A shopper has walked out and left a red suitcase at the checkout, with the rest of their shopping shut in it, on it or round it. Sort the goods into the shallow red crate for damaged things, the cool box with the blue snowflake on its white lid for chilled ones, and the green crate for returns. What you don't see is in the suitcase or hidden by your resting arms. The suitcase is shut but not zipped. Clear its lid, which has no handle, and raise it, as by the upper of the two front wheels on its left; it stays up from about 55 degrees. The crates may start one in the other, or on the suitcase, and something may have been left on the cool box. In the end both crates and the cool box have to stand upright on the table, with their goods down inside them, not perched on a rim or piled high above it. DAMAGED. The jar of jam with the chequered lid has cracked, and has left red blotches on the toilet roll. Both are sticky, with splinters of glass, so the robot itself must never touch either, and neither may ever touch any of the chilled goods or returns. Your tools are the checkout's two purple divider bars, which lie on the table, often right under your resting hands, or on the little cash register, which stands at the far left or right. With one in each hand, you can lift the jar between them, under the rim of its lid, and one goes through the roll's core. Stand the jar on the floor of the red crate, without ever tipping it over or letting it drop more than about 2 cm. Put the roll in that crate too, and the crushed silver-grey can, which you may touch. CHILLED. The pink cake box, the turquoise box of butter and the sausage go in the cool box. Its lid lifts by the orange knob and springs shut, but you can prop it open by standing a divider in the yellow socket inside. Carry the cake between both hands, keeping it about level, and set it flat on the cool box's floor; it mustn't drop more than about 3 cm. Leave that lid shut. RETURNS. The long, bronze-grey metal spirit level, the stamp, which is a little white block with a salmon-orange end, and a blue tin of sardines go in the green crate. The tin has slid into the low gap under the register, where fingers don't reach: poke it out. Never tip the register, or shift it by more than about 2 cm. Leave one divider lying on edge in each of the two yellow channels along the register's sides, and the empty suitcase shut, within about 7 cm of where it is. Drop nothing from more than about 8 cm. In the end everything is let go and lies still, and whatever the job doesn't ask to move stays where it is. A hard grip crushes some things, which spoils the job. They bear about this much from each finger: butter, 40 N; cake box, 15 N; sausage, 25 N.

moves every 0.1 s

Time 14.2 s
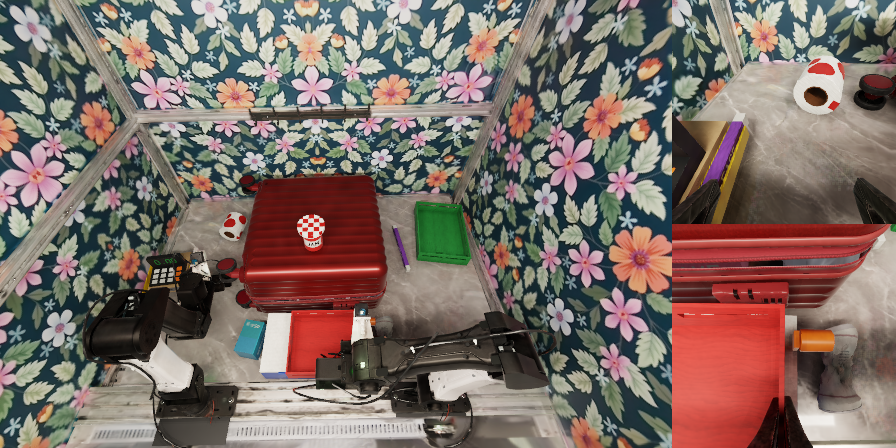C550 R513698314500577563600499502004 L391707377477530593597507522095

hold
hold
hold
hold
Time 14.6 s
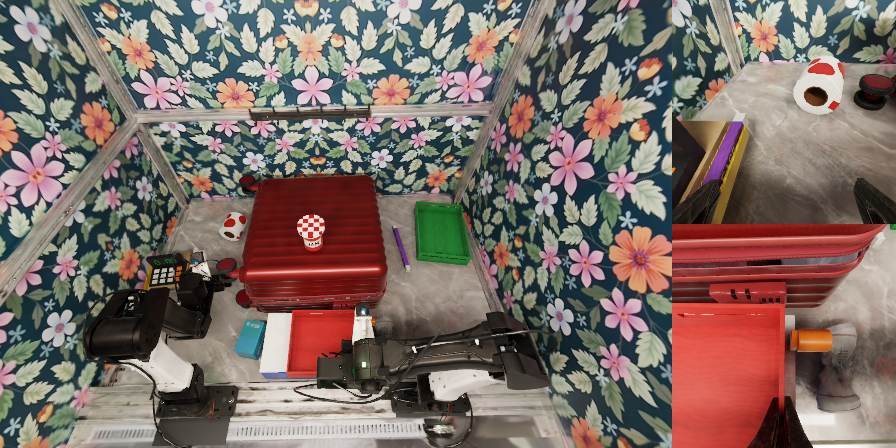C550 R514698314500578563600499502004 L391707377477530593597507522095

hold
hold
hold
R499499500501499501519
R499499500501500501519
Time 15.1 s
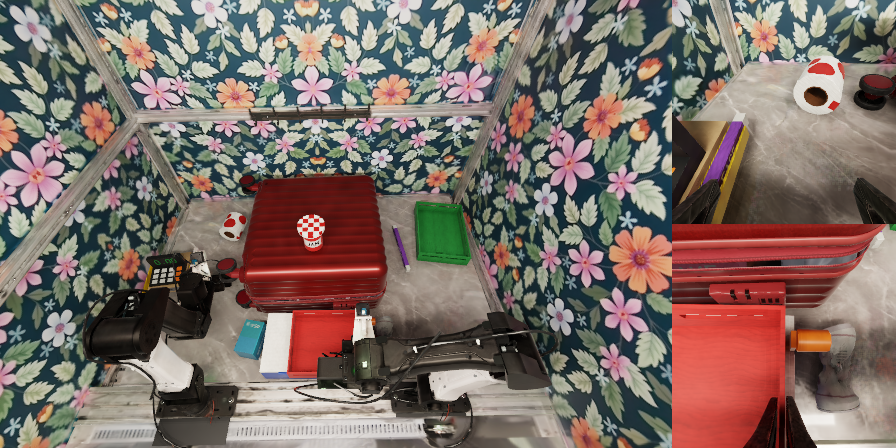C550 R514697314499578563600499502014 L391707377477530593597507522095

R499500500501500501515
hold
hold
hold
R500497501
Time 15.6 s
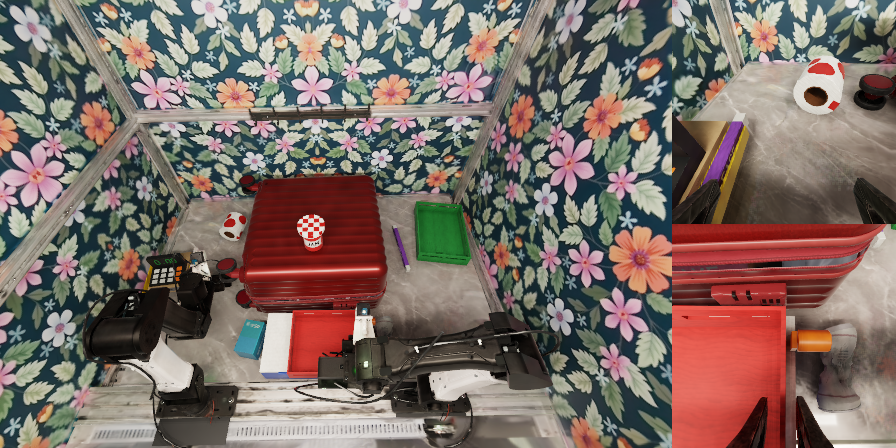C550 R514697314499577563600500502022 L391707377477530593597507522095

R500493501
R500482501
R500472501
R500462501
R504460502
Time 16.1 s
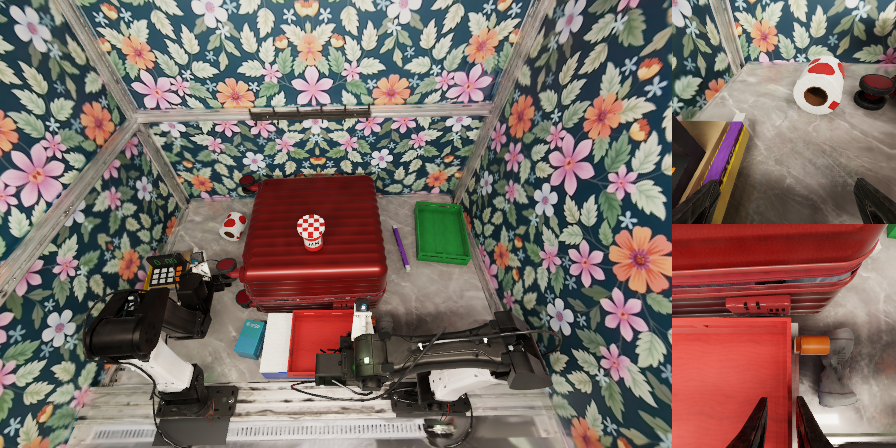C550 R512690314498577563600502501022 L391707377477530593597507522095

R524468507494501502516
R543477511489502505516
R554500510486501509528
R551522501485496511519
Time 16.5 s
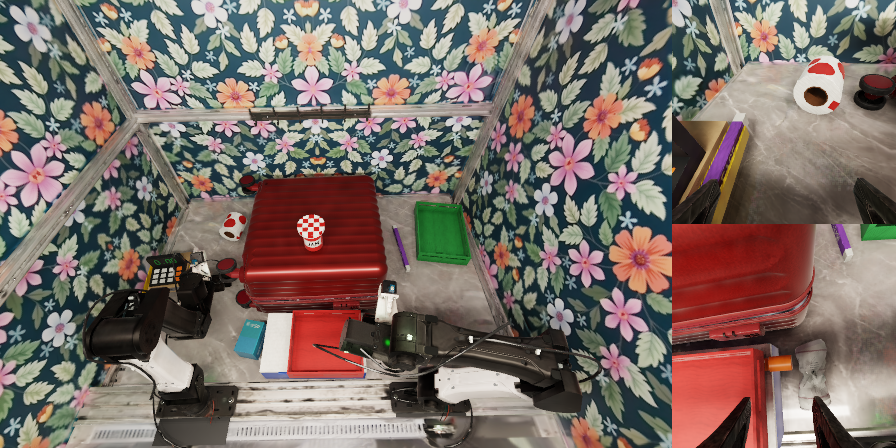C550 R527684320495580559599513492051 L391707377477530593597507522095

R530549494488491508525
R507557494491488508515
R489548495494487507514
R482531498497489509506
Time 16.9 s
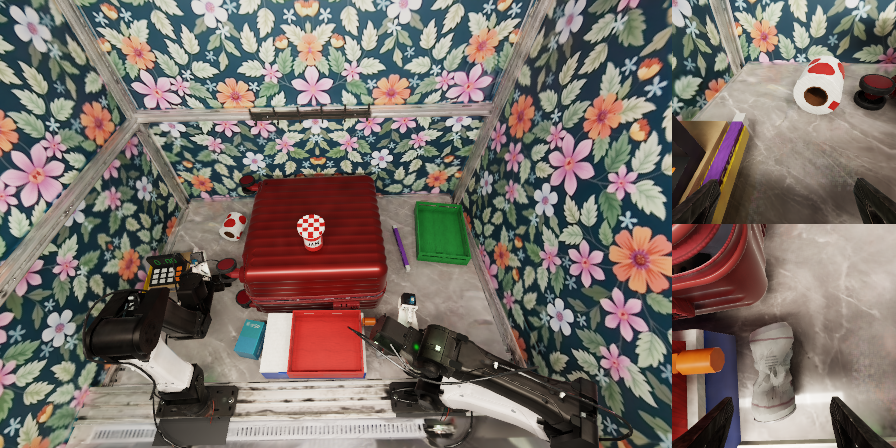C550 R537702318492586551599513493074 L391707377477530593597507522095

R479509502500492510500
R480500502501493509500
R484496502501495508500
R487497501500496507500
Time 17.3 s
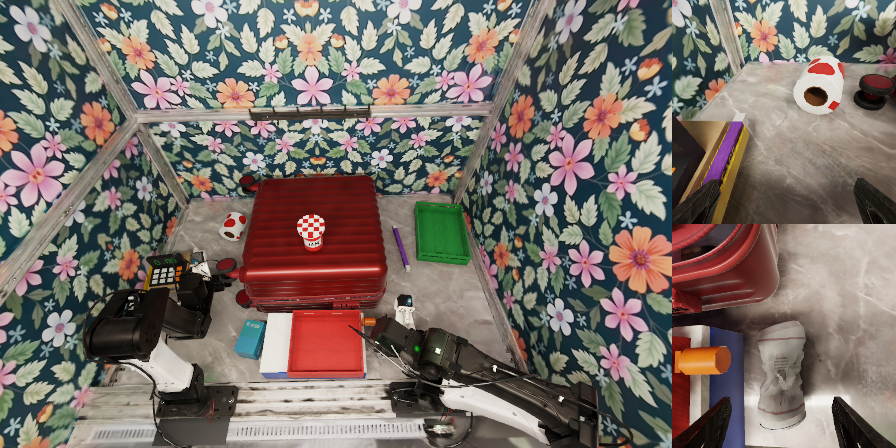C550 R535704319487585551598518496076 L391707377477530593597507522095

R488498500499496506500
R489498499499496505500
R491498499500497504500
R494498500500498503500
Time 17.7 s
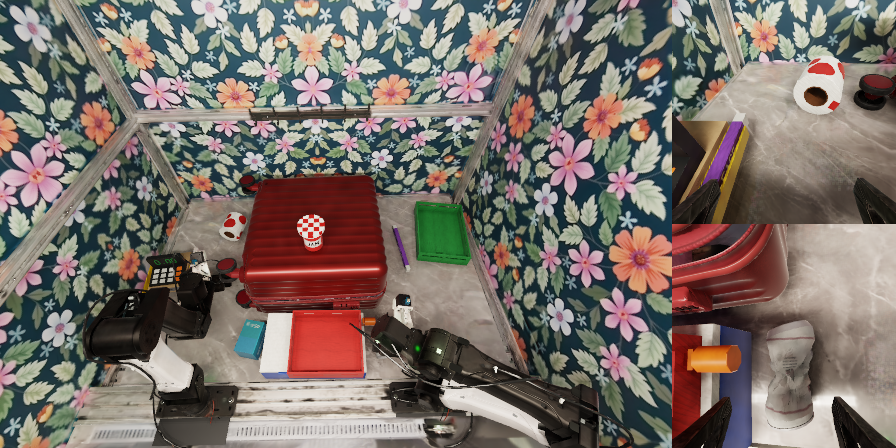C550 R533704319483585551598521498076 L391707377477530593597507522095

R496499500
hold
hold
hold
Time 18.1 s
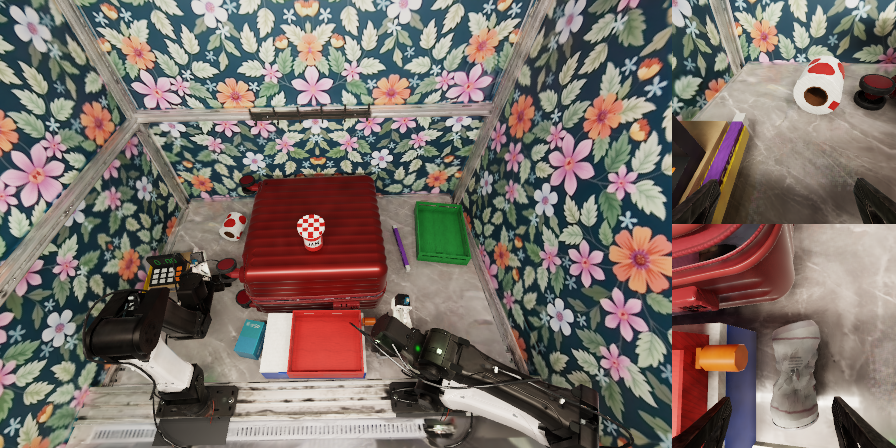C550 R532703319481584550597522499076 L391707377477530593597507522095

hold
R501504503
R501507506500502499500
R501518512500503499500
R499526516500504499500
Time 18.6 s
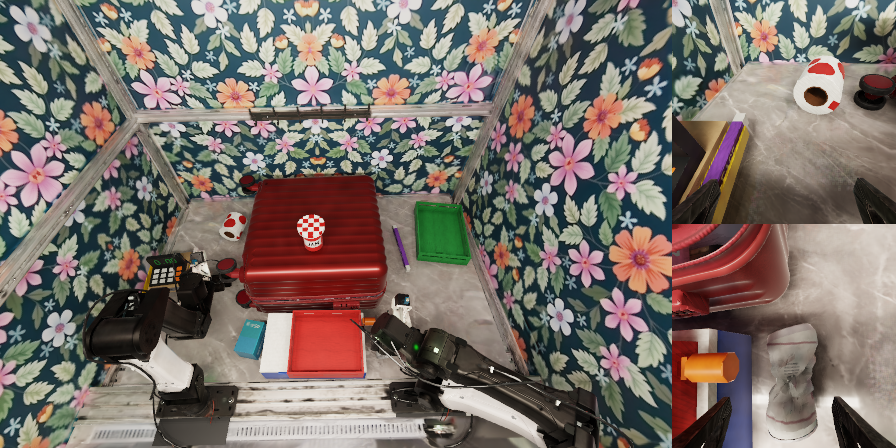C550 R533707321484585551598521496076 L391707377477530593597507522095

R498534513
R494535509
R491524506502499503500
R491514506503499504500
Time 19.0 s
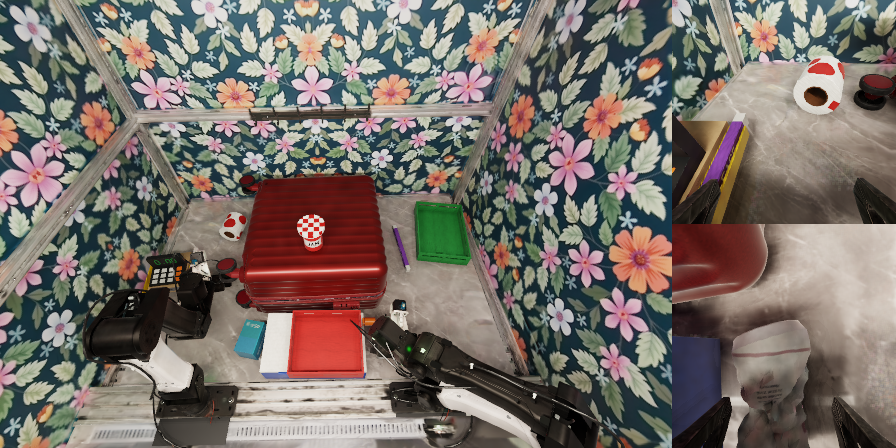C550 R534719322487586549598518495076 L391707377477530593597507522095

R491504507503500504500
R494502505502500503500
R496501503
R498501502
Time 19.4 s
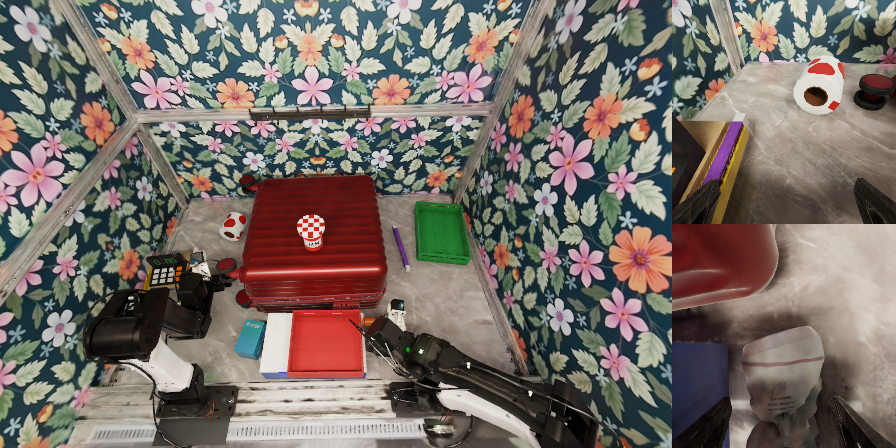C550 R532720323484584551598522495076 L391707377477530593597507522095

hold
hold
R501502500
R501502500
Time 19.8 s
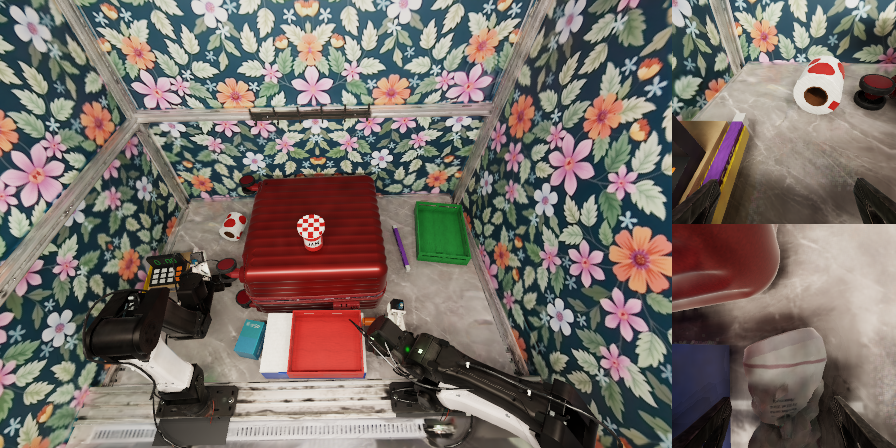C550 R532720323484584551598522495076 L391707377477530593597507522095

hold
hold
hold
hold
R500500500500500500460
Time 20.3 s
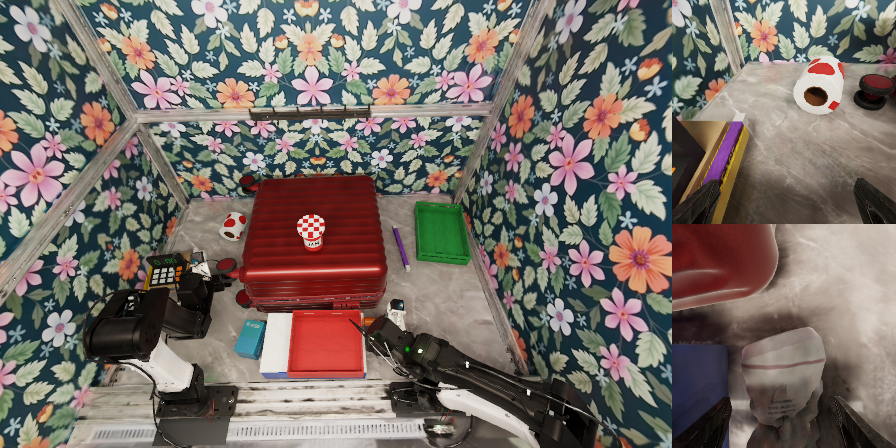C550 R532720323484585551598521495067 L391707377477530593597507522095

R500500500500500500460
R500500500500500500460
R501500500500500500460
R501500500500500500460
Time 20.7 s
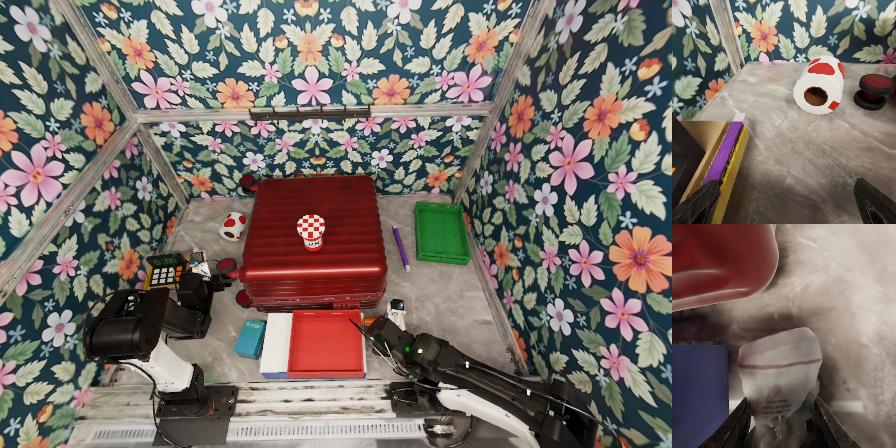C550 R532720324484585551598522495045 L391707377477530593597507522095

R501500500500500500460
R500500499
hold
R502497499
R504495499
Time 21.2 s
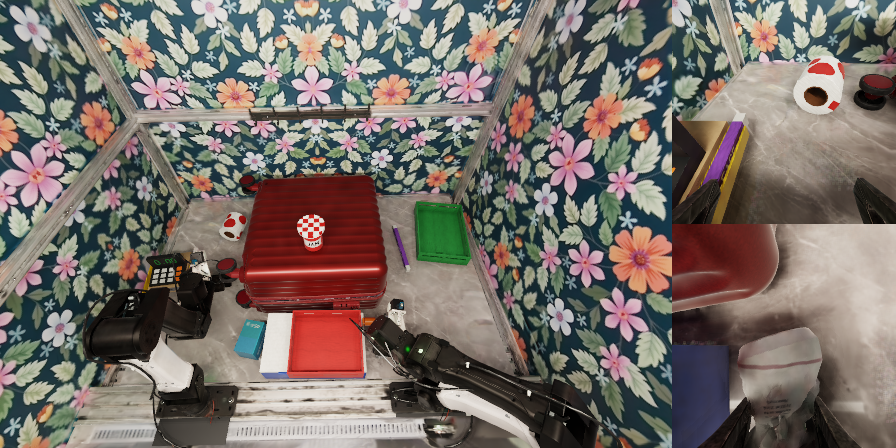C550 R532720324483584551597522495045 L391707377477530593597507522095

R508490498
R511486497
R510478496
R506471497
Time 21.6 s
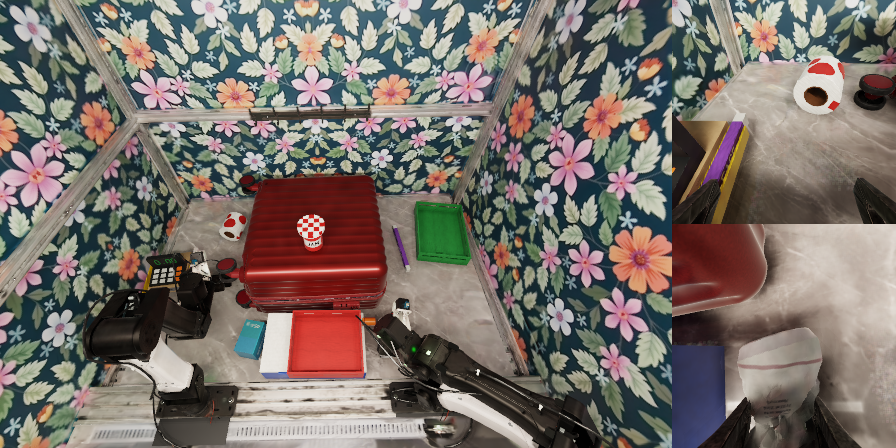C550 R535716323484584552597522494045 L391707377477530593597507522095

R503466497
R503466497
R507459496497496496490
R512452496496493493490
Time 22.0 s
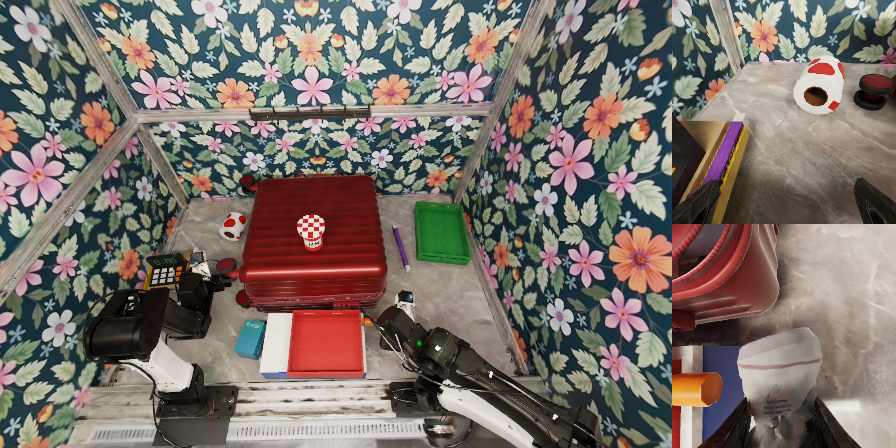C550 R536705324484584552597522495045 L391707377477530593597507522095

R515442491494484489490
R517439485492476486490
R502449481491465484490
R487461479490457484490
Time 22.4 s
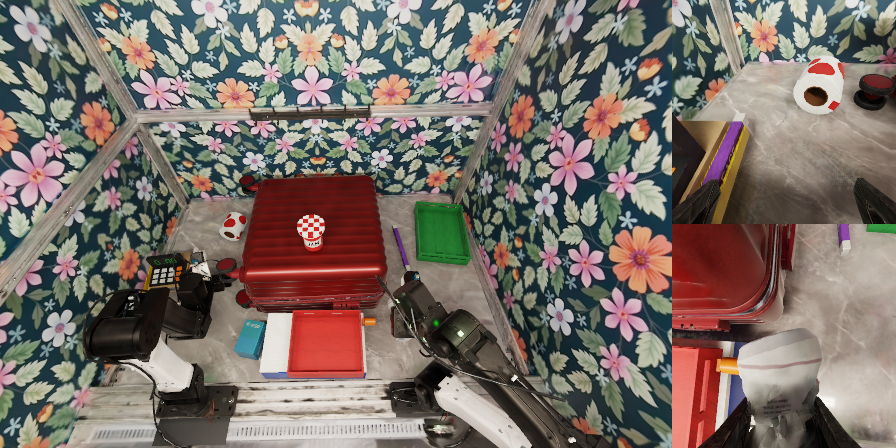C550 R539684324483586548598512513045 L391707377477530593597507522095

R464478477490448485490
R450484477491444487490
R439490476493443493490
R435492476494444498490
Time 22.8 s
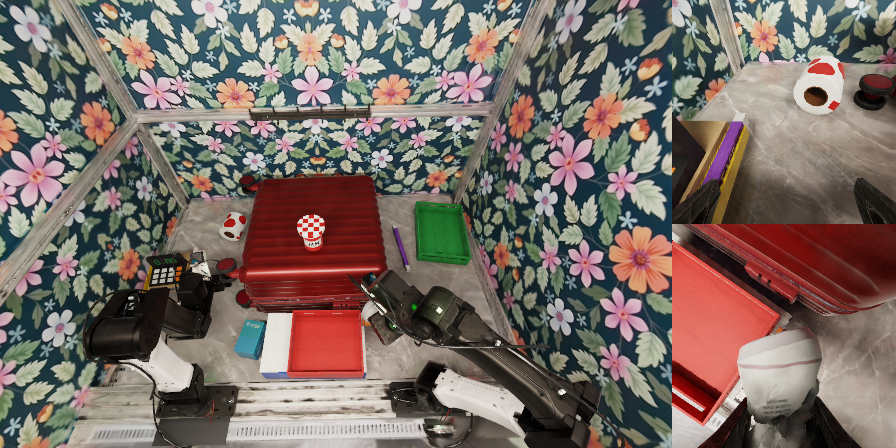C550 R523681318475593526578503563045 L391707377477530593597507522095

R432498474494445505490
R427499473494445512490
R426499470493446518490
R427495466493447522490
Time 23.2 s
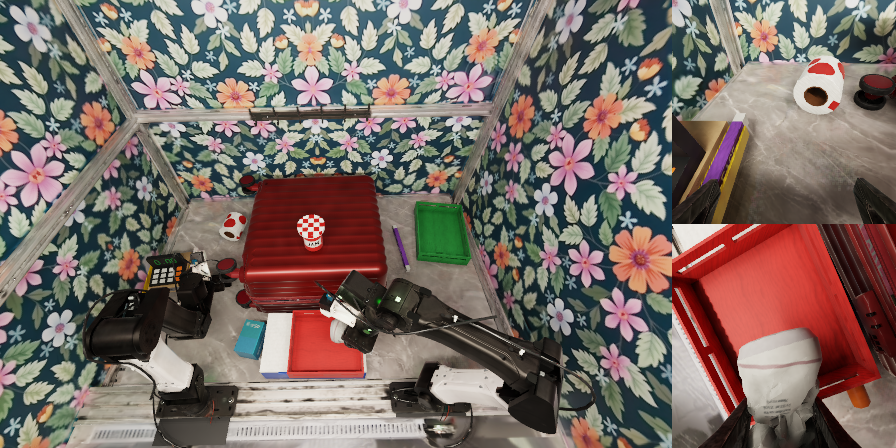C550 R504685311465594501536512593045 L391707377477530593597507522095

R440492469495457521490
R453489474496466519490
R470487482498478515490
R481488488498487511490
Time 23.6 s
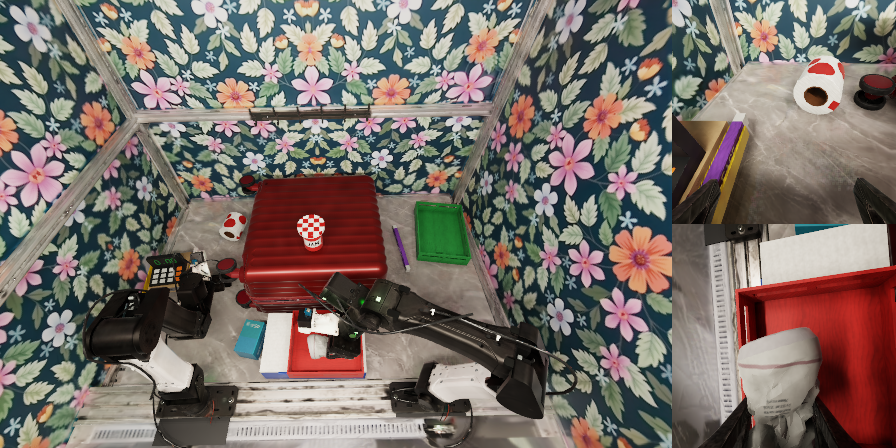C550 R493686306456588486506519598045 L391707377477530593597507522095

R488489491498492507490
R491491492498495505490
R493492492498496504490
R493492493498496504490
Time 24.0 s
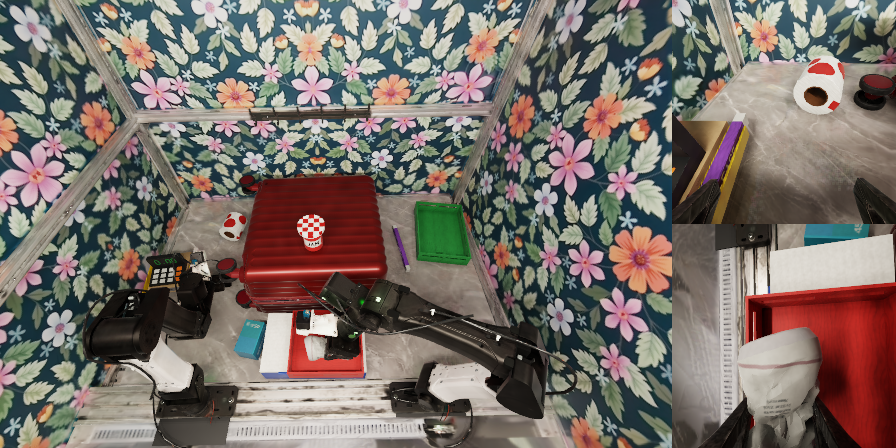C550 R491685305453587483500519598045 L391707377477530593597507522095

R494493494498497503490
R495494497499498502490
R497495499
R499498500
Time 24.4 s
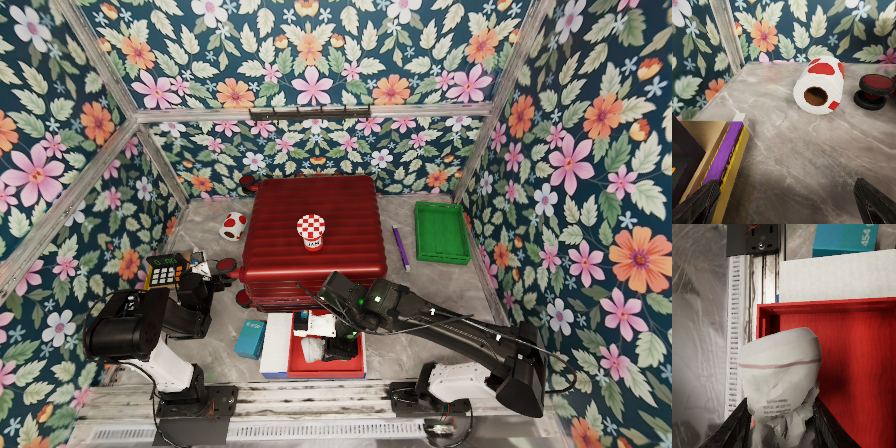C550 R490683304451585481498520598045 L391707377477530593597507522095

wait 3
R501505500
R501509500
R500521500
R500533500
R500540499499501499490
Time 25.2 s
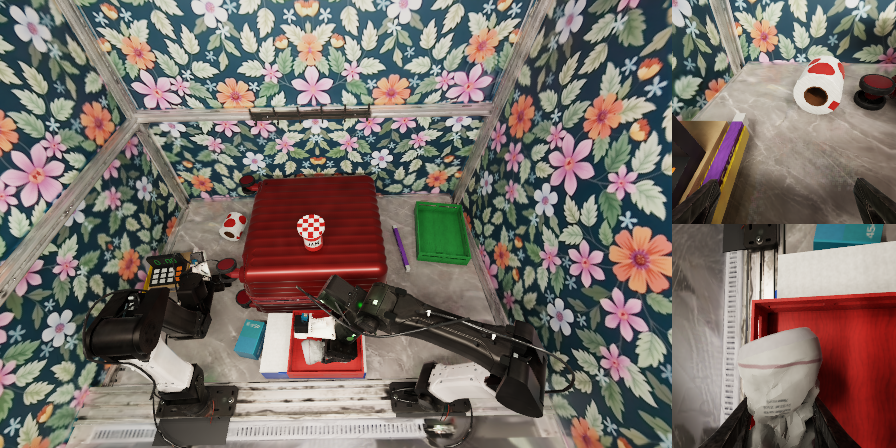C550 R490689303452585481498521598045 L391707377477530593597507522095

R498537500
R496527501
R496519502
R497512501
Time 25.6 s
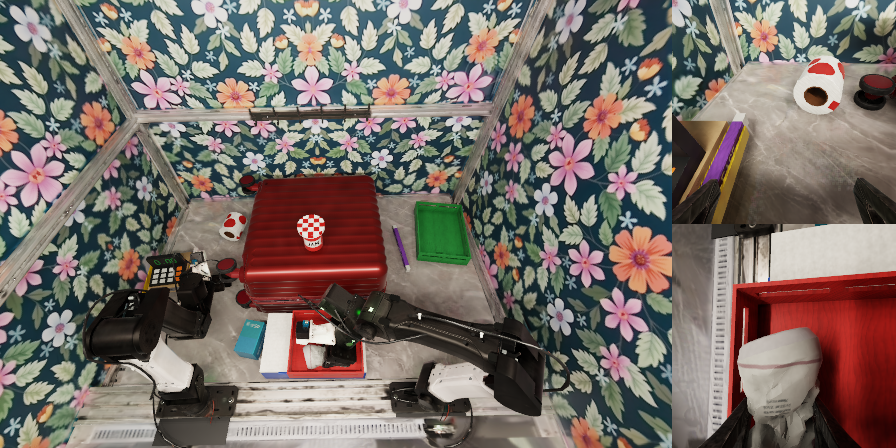C550 R489696303451585481497521598045 L391707377477530593597507522095

R499510500
R501509499
R502508499
R503508499
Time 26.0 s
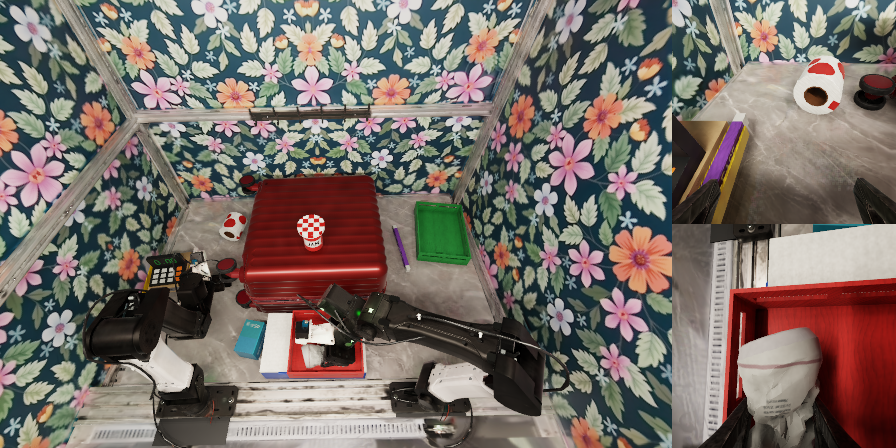C550 R489697304450585481497520598045 L391707377477530593597507522095

R503508498
R503507498
R501504499
hold
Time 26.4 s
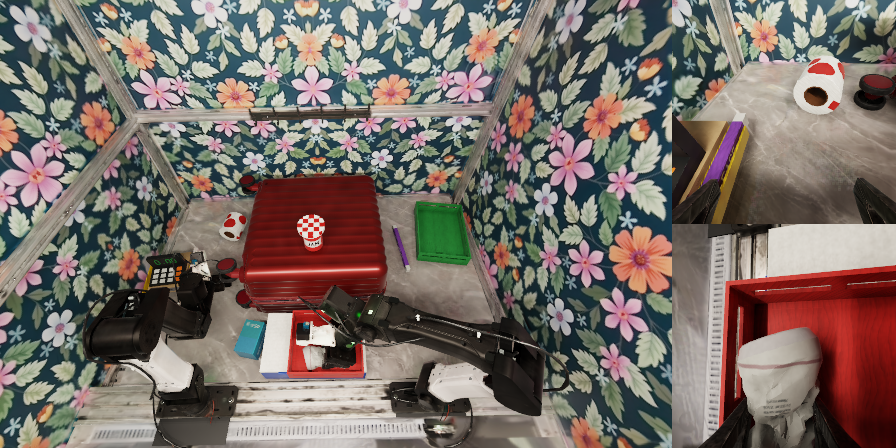C550 R489698303451585481498521598045 L391707377477530593597507522095

hold
hold
hold
hold
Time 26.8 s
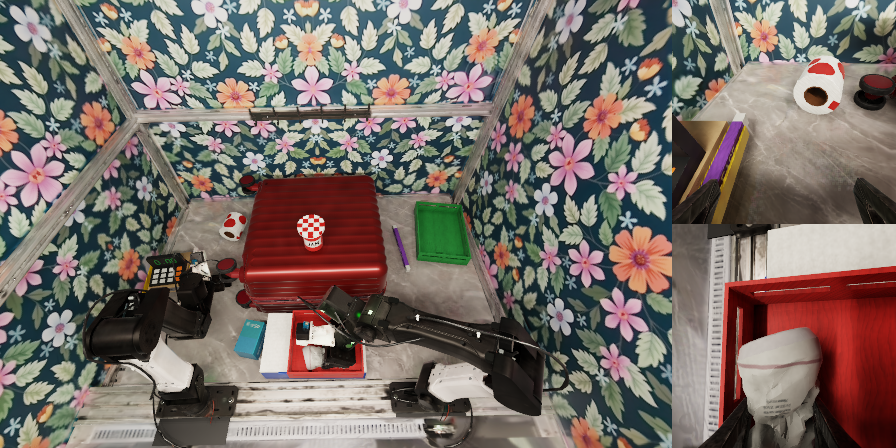C550 R489698303451585481498521598045 L391707377477530593597507522095

R501500500501500499514 L495495495498501500495
R501500500501500500514 L490491491495502501495
R501497501501501500513 L482484475491504500484
R501493502 L481483462486507499486
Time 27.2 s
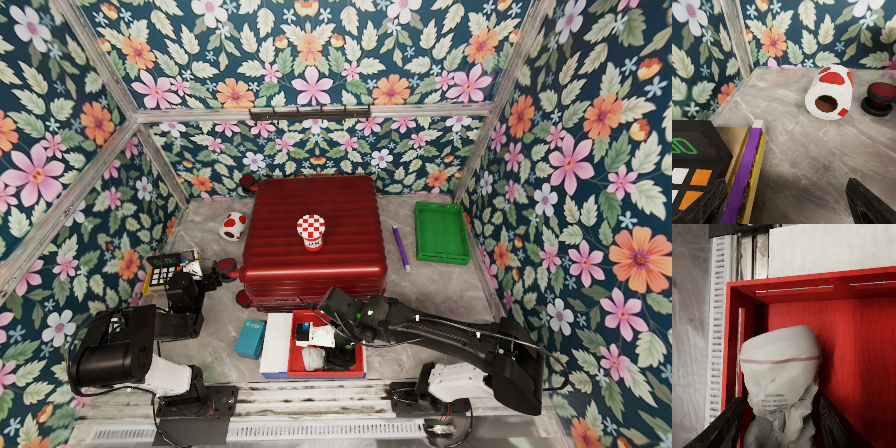C550 R489698303451585481498521598057 L387702375475530592597507524084

R501484502 L476497456478509496477
R501474502 L476517456470510492484
R501465501 L485532466469511488485
R502461501 L496533472474511486493
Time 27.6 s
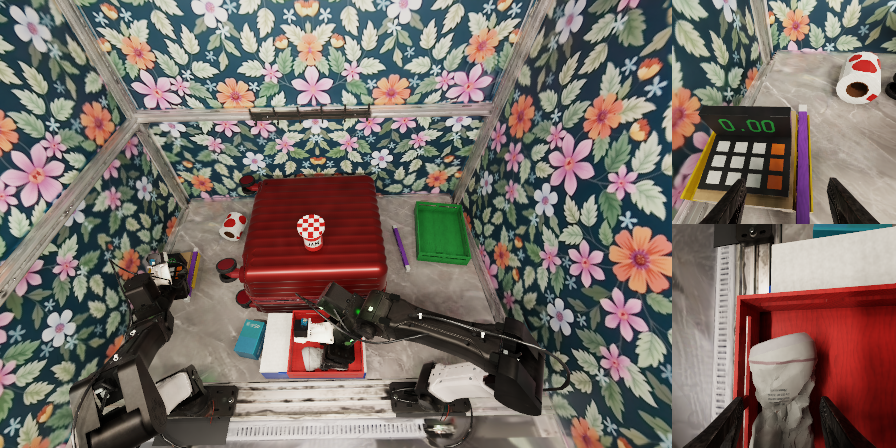C550 R488693303450585481498521598058 L372696362476546586597507523056

R507458509502503500500 L510526481483511489500
R511456517504506499500 L514515489490509492500
R519453535508512499500 L512506496495507496500
R527453550511518499500 L507499500498505498500
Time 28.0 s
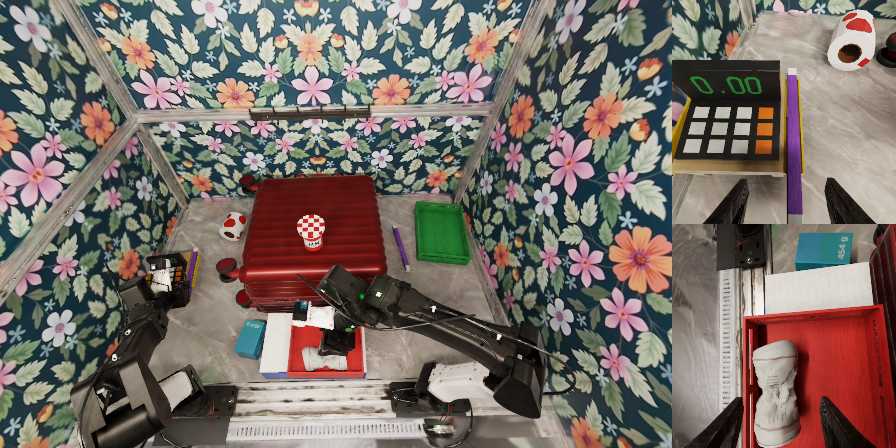C550 R489679310447584488505517598058 L375703358486557581599501517055

R538454556513521498500 L504496501500504499500
R544454555515521498500 L503495502501503500500
R550454549515521497500 L502496501
R554455544516521496500 L501497501
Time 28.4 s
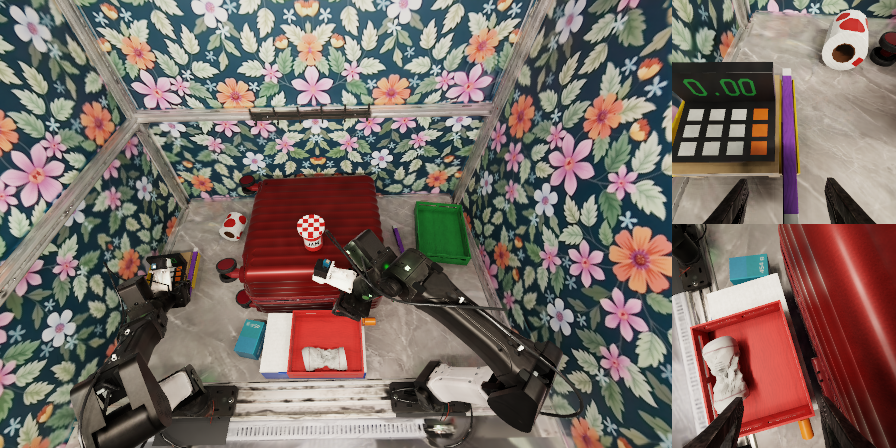C550 R500665329446583513530504595058 L376702358488557581599501514055

R556461543514525497500 L500497501
R557467543512528498500 L499498501
R554479550510533503500
R549486556509538507500
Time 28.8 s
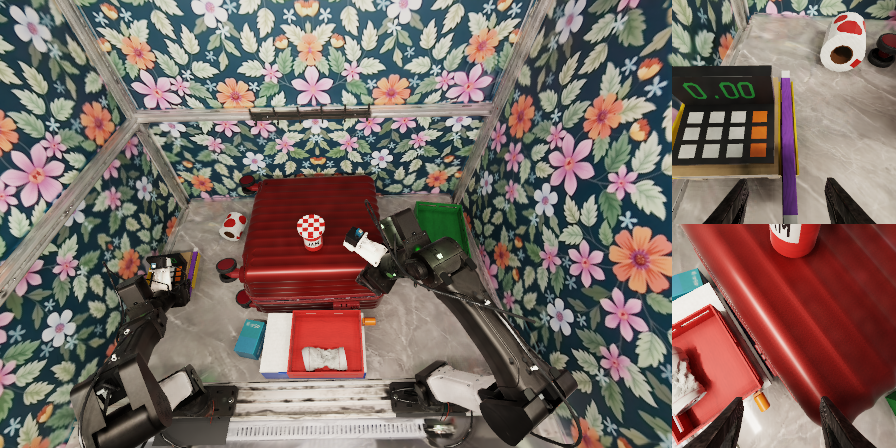C550 R517657344455581537559496581058 L376702359489557581599501513055

R548492561509542513500
R550495564510544517500
R556494562512545519500
R560490558516544520500
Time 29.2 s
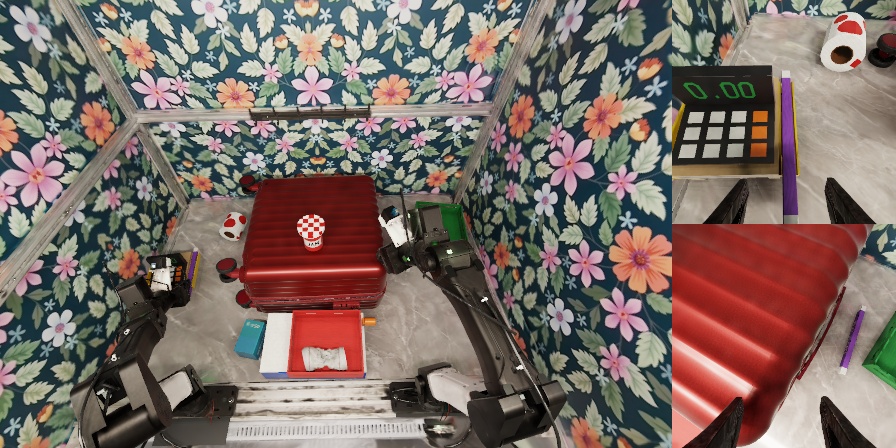C550 R534662360467575557588504546058 L376702359488557581599501513055

R557492554518538518500
R553496552519533515500
R541508553517523509500
R533519555515516504500
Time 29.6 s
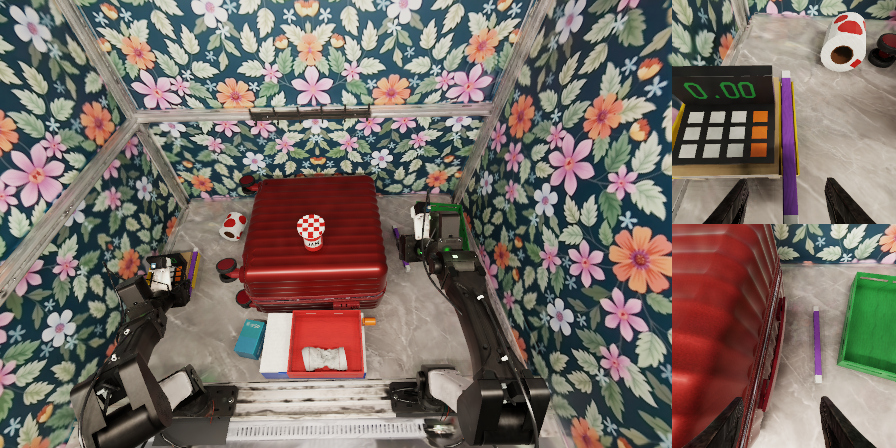C550 R548670373478566572598513517058 L376702359488557581599501514055

R525534552513509499500
R522542548513506495500
R521545539514503493500
R521544534515502491500
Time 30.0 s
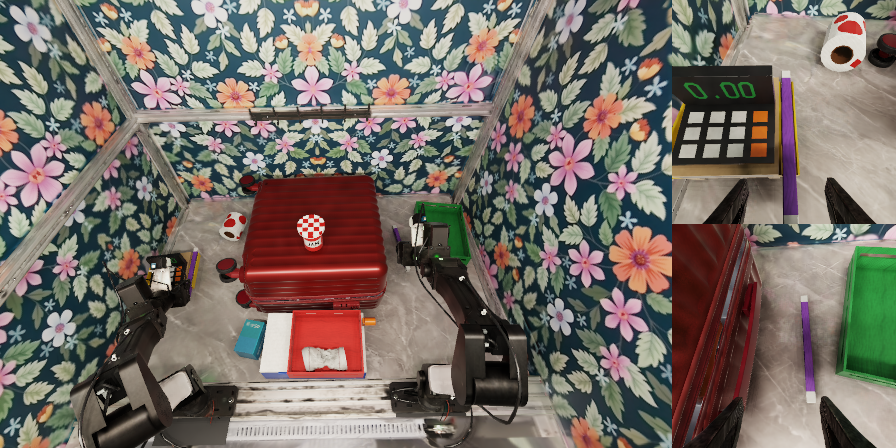C550 R553693382482567572598513512058 L376702359488557581599501514055

R522542526516501489500
R521540520516500489500
R519522517516500490500
R517507516515500491500
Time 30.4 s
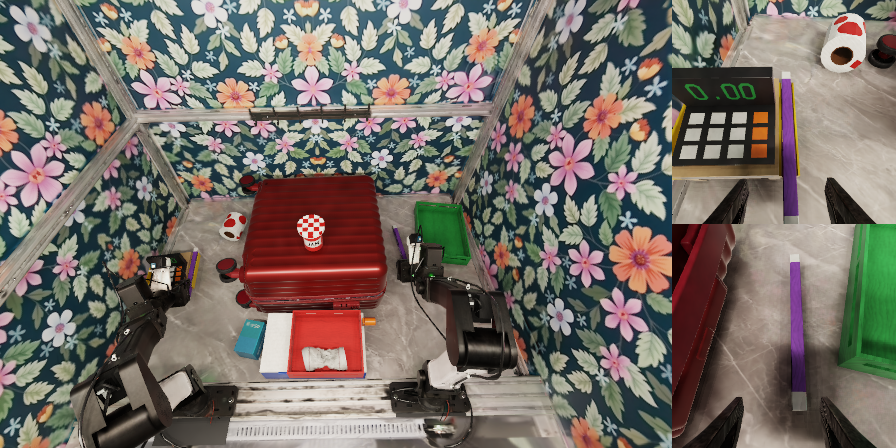C550 R556714382485568572599506514058 L375701359488557581599501513055

R513487519516501493500
R511481517514501494500
R510483514510502495500
R510487510507502496500
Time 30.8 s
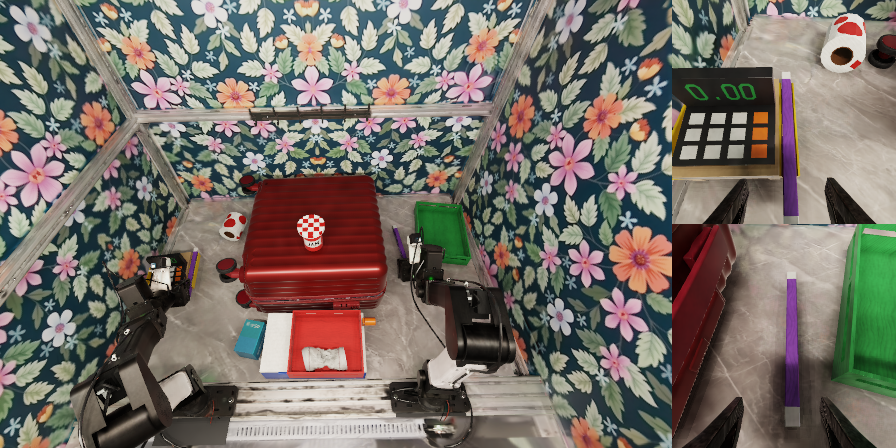C550 R557712385487562577599503515058 L375701359488557582599501513055

R509489508506502497500
R509490507505502497500
R508492506504502497500
R505494504503501498500
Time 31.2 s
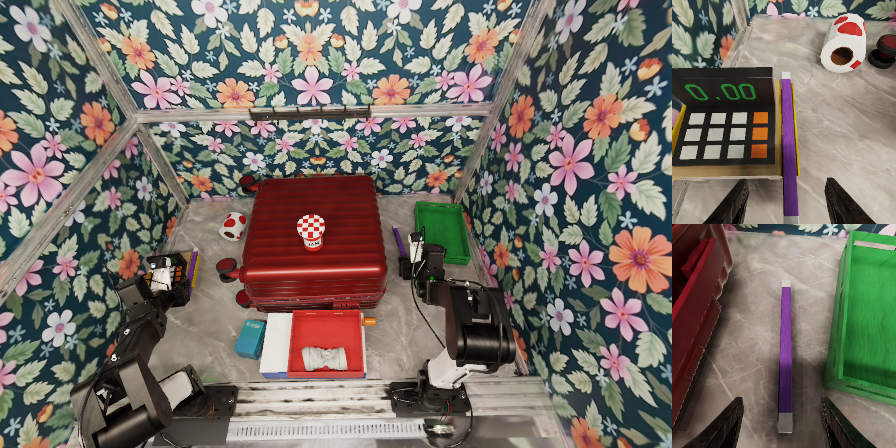C550 R558711386489559580599500514058 L375701359488557582599501513055

R503496503
R501497502
R500498501
hold
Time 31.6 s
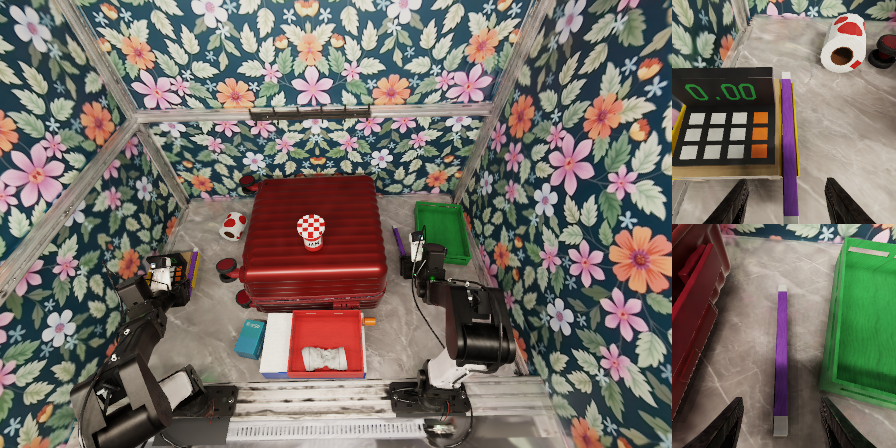C550 R559710386489558581599499514058 L375701359488557582599501513055

hold
R499502501 L501505498
R500505501 L501508497
R500513501 L503519493499499499500
R500522500 L504528491
R500528499 L503532492
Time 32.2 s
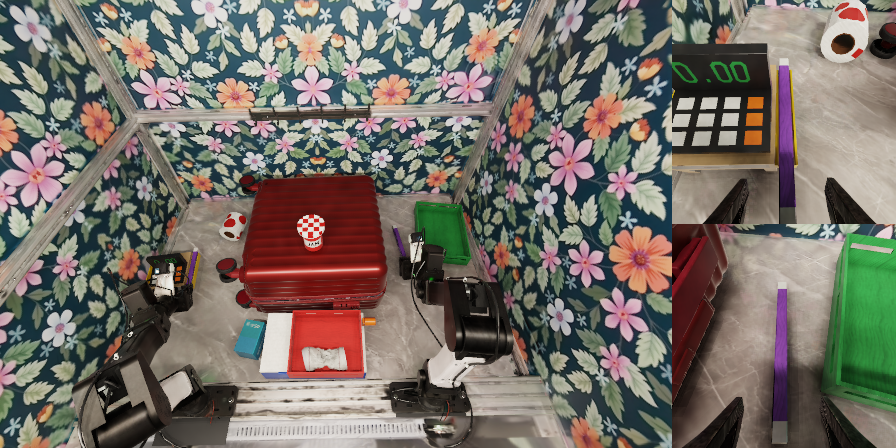C550 R559714387489558580599499514058 L377708356489558581599500514055

R500530498 L501531496500498500500
R500521500 L498519501502498501500
R500513501 L497509504504499502500
R500508502 L497501506504499502500
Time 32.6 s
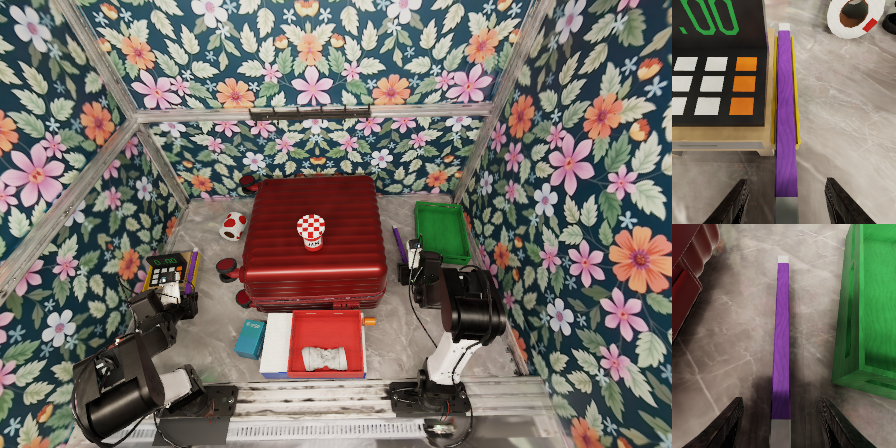C550 R559721387489559580599500514058 L377716355488559580599500515055

R500508501 L499499505503499502500
R500509499 L500500502
R500508497 L500502500
R500506497 L502504499
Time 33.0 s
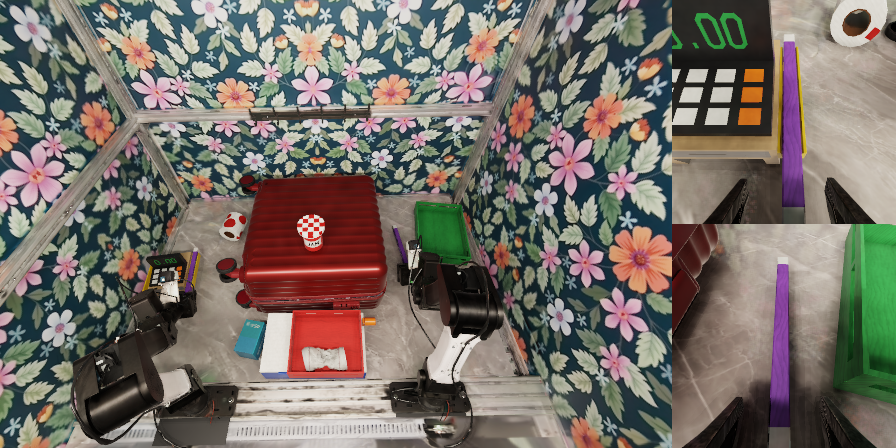C550 R559722388489558581599499514058 L376714356486557581599502516055

R500505497 L502504499
R500506496 L503505498
R500506496 L503504499
R500507496 L502503500
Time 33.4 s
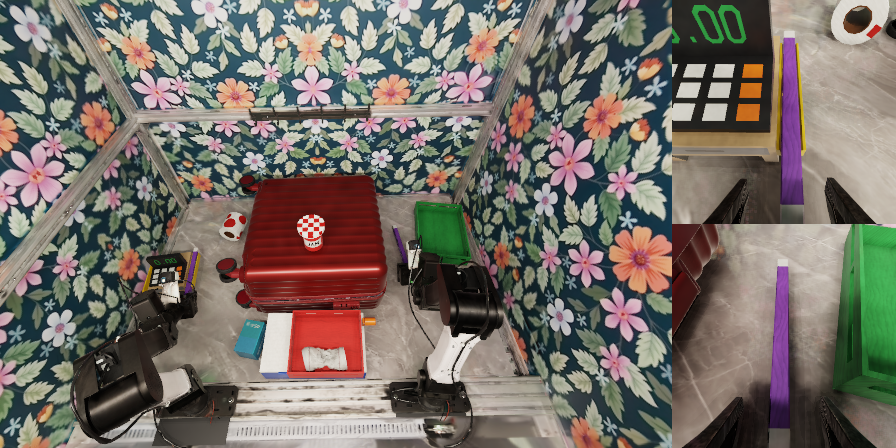C550 R559722388489557581599499514058 L376715356486557581599502516055

R500506496
R500504497
hold
hold
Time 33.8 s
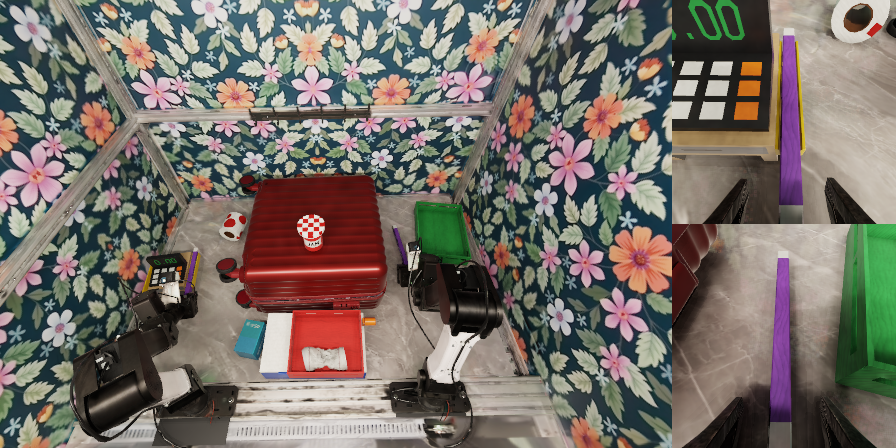C550 R559724387489558581599499514058 L376716356486558581599501516055

hold
R500500500500500500460 L500499500500501500460
R500500500500500500460 L500499500500501500460
R500500500500500500461 L500499500500501500465
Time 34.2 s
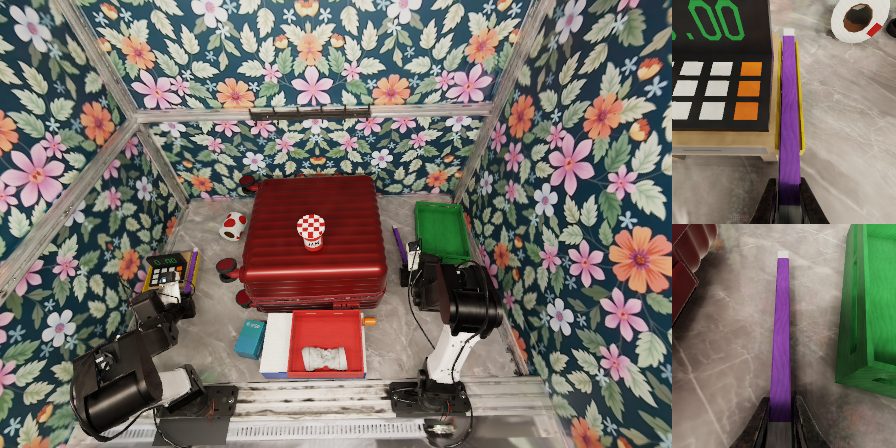C550 R559724387489558581599499514016 L376716356486558581599501516015

R500500500500500500481 L500499500500501500484
R500500500500500500487 L500499500500501500487
R500500500500500500487 L501499500500501500487
R500500500500500500487 L501499500500501500487
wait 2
R500497500 L502495500
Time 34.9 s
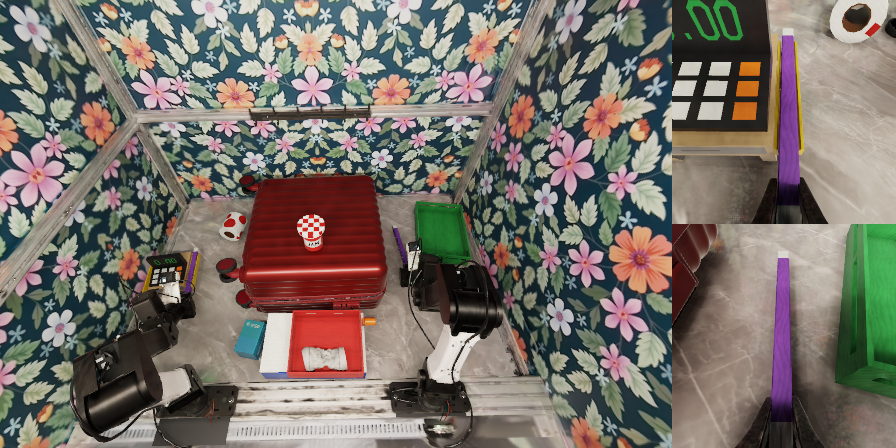C550 R559724387489558581599499514014 L377716356487558581599501516014

R500493500 L501490500
R500484500 L501478500
R500475500 L500468501
R500466501 L500460502
